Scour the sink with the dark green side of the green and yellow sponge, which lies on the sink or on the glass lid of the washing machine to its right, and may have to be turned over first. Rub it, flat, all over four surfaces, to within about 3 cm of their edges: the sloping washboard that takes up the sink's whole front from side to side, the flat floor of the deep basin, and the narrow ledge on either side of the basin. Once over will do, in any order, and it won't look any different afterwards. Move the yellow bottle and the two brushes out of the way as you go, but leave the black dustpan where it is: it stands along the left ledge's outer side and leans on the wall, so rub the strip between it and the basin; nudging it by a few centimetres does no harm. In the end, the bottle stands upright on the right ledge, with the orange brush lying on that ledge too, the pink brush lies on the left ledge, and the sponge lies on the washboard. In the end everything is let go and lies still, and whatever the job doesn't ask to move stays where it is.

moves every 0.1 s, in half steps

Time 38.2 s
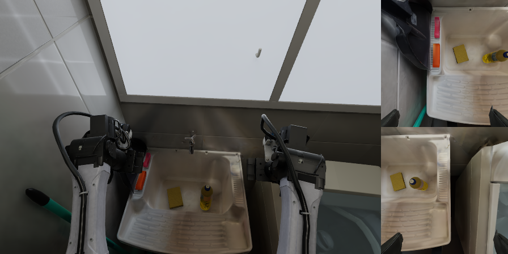C545 R557637334504588548600500492092 L445639343504588547600499493092

L506524506
L512546513500496500500
L524584522502492499500
L533604525504488501500
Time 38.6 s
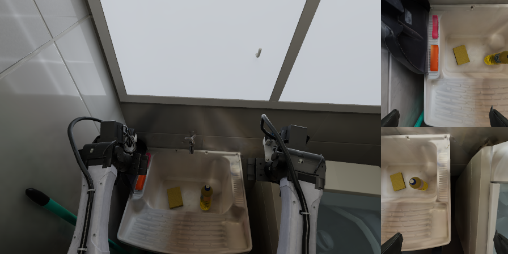C545 R557637334504588548600500492092 L447650347504588547600500493092

L538622526502484499500
L536630526500482500500
L534634527500480500500
L533636529500480500500
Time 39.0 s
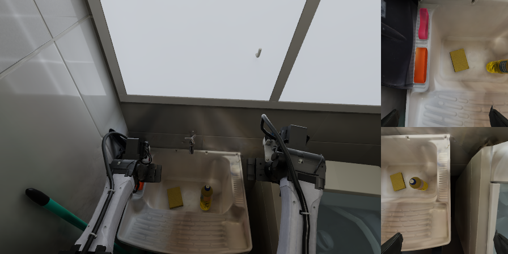C545 R557637334504588548600500492092 L455673353502587549600500497092

L533642531498478501500
L533648529496478501500
L533646529496478501500
L531646530496478501500
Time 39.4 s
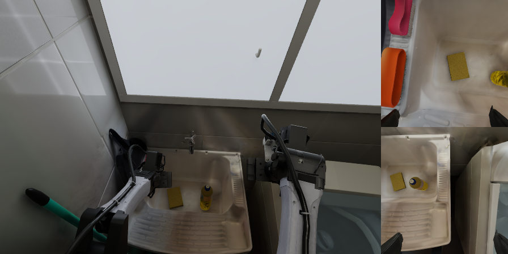C545 R557637334504588548600500492092 L462698361498587550600500504092

L531646530498480501500
L531646530498480501500
L532646528496480501500
L533646529497480503500
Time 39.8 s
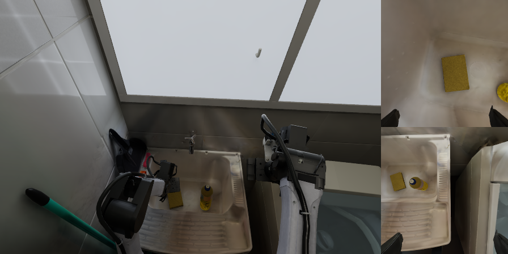C545 R557637334504588548600500492092 L468724366494587548599500511092

L534642533499480503500
L536634547504480501500
L536620560510482499500
L533618557508484499500
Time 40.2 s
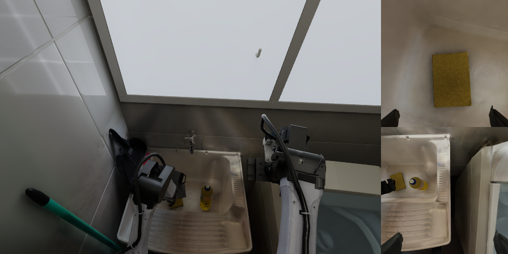C545 R557637334504588548600500492092 L474750370490588546598502518092

L520596544506488500500
L512574536508490499500
L506534532508492499500
L506510525508494499500
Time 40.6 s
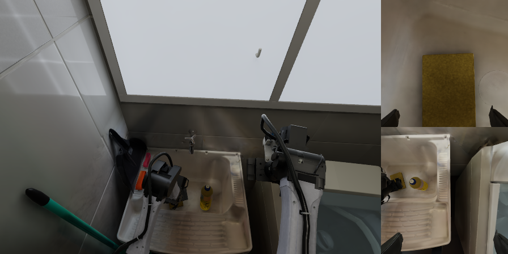C545 R557637334504588548600500492092 L475763373488588546598502521092

L506494525508496499500
L507494523508498499500
L507494523506498500500
L507494521506498500500
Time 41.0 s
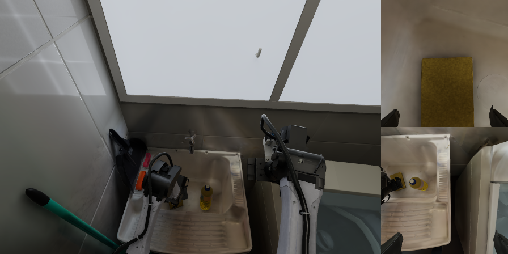C545 R557637334504588548600500492092 L475762374488587547598502522092

L505498515
L503502503
hold
hold
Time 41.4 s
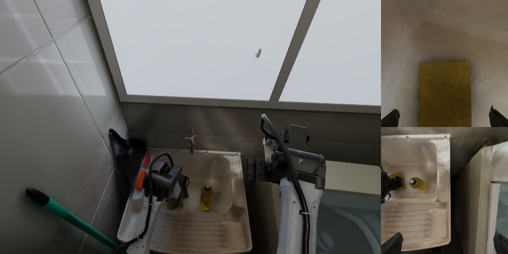C545 R557637334504588548600500492092 L475762375487587548597502523092

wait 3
L496518501
L492534501
L489548499
L489546499
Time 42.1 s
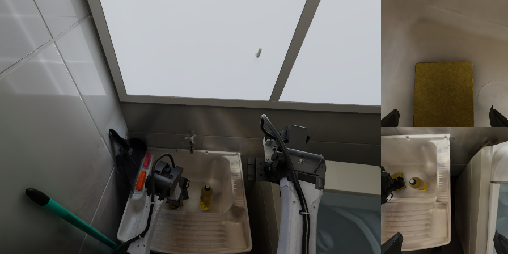C545 R557637334504588548600500492092 L476768376487586549597501523092

L493538504
L494528508
L494522506
L492514502
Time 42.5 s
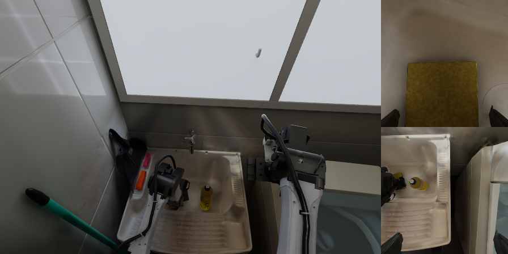C545 R557637334504588548600500492092 L476773376488586549597501523092

L492512502
L496514506
L496516506
L495518504
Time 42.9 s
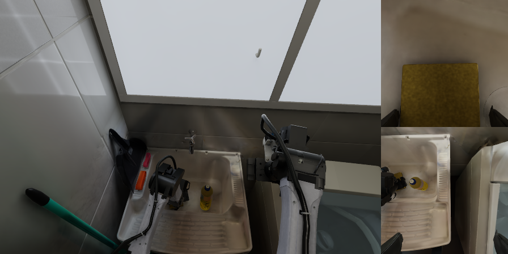C545 R557637334504588548600500492092 L476775377488586549597501523092

L494512502
L494506502
L496502501
L494502502
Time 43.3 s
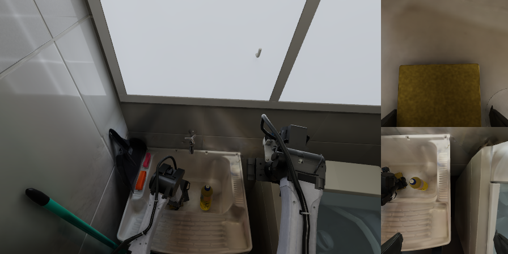C545 R557637334504588548600500492092 L476776377488586549597501523092

L494502500
L493502498
L494502500
L494502500
L496502499
hold
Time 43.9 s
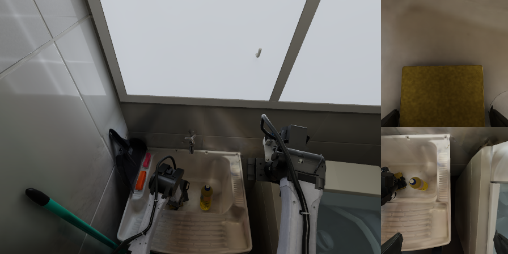C545 R557637334504588548600500492092 L475776378487586549597502523092

hold
L501500497499500498473
L501500497499500498473
L501500497499500498488
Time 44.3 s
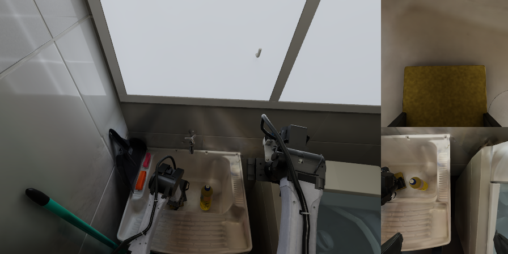C545 R557637334504588548600500492092 L475776378488586549597501523070

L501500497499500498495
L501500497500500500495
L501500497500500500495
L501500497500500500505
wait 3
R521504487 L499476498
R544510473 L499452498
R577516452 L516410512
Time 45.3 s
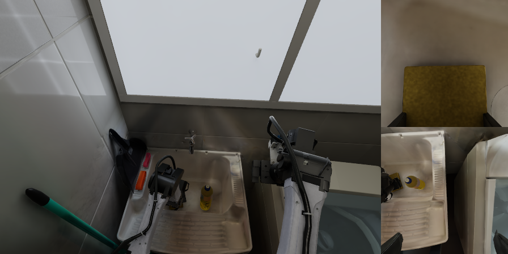C545 R563639331506588546599500488092 L474775375487588545597503522070

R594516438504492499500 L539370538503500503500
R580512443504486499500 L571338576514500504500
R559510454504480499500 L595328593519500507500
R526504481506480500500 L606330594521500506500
